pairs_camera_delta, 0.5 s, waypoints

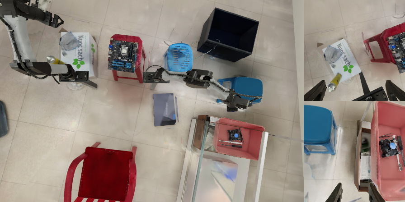R 600 47 1032, 57 30 76, -13 95 -28, 42. L -545 -462 782, 14 -36 92, 90 43 3, 92. Camera 1093, 7 -6 -100

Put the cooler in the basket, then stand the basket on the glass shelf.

R: position x=-15 y=-25 z=-24 rotation rx=-1.0 ry=+2.8 rz=+1.9 grip=-1 | L: position x=+0 y=+0 z=+0 rotation rx=+0.0 ry=+0.1 rz=+0.0 grip=+1
